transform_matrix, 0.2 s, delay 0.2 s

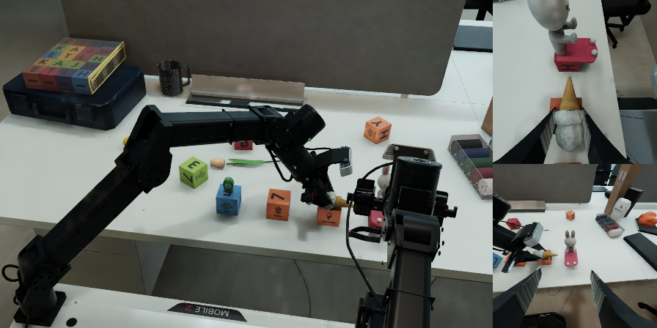R 213 -317 196, 88 -6 -47, -7 -100 -1, 74. L 337 -210 60, -2 -63 -77, -100 0 2, 36. Camera -461 -166 762, 78 14 -61, 17 -98 0
right matrix: 0.465 -0.070 0.883 0.213 -0.041 -0.997 -0.058 -0.317 0.884 -0.010 -0.466 0.196; gripper: 0.074
left matrix: 0.013 -1.000 -0.016 0.337 -0.774 0.000 -0.633 -0.210 0.633 0.020 -0.774 0.060; gripper: 0.036

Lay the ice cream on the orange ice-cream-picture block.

right matrix: 0.464 -0.071 0.883 0.213 -0.041 -0.997 -0.058 -0.317 0.885 -0.009 -0.466 0.196; gripper: 0.075
left matrix: 0.005 -1.000 0.007 0.341 -0.773 -0.008 -0.634 -0.211 0.634 -0.003 -0.773 0.062; gripper: 0.019
